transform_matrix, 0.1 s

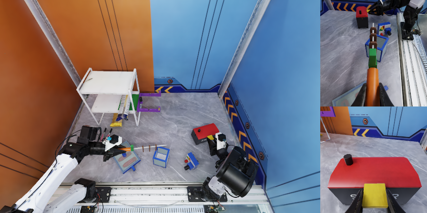R 279 -373 89, 93 28 -21, 29 -96 0, 32. L 171 125 189, 14 -86 -49, -99 -16 0, 17. Camera -125 -63 879, 64 0 -76, -1 -100 -1
right matrix: 0.204 0.290 0.935 0.279 0.061 -0.957 0.284 -0.373 0.977 0.000 -0.213 0.089; gripper: 0.032
left matrix: 0.075 -0.988 0.137 0.171 -0.485 -0.156 -0.860 0.125 0.871 -0.002 -0.491 0.189; gripper: 0.017

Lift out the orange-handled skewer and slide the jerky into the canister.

right matrix: 0.215 0.284 0.934 0.280 0.062 -0.959 0.277 -0.373 0.975 -0.002 -0.224 0.088; gripper: 0.060
left matrix: 0.069 -0.988 0.137 0.169 -0.484 -0.153 -0.861 0.127 0.872 -0.007 -0.489 0.193; gripper: 0.000
